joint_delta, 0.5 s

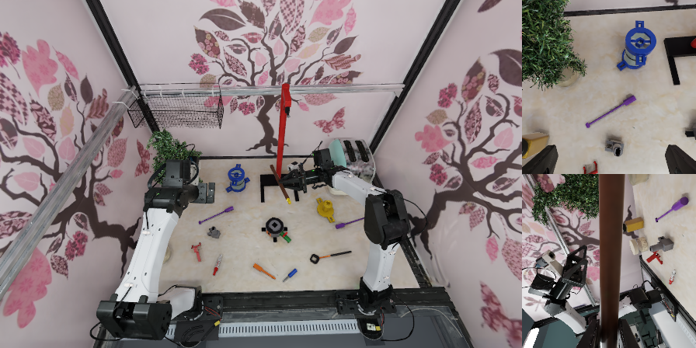R joints 16 114 86 -20 -77 60, 383 -31 230, -11 98 -16, -26 -18 -95, 14. L joints -5 70 78 -58 1 1, 321 275 284, 65 -5 -76, -10 -100 -1, 87. Camera -127 63 894, 65 -1 -76, -3 -100 -1

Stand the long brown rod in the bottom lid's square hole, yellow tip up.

R501500500496507499486 L466598406903640719459
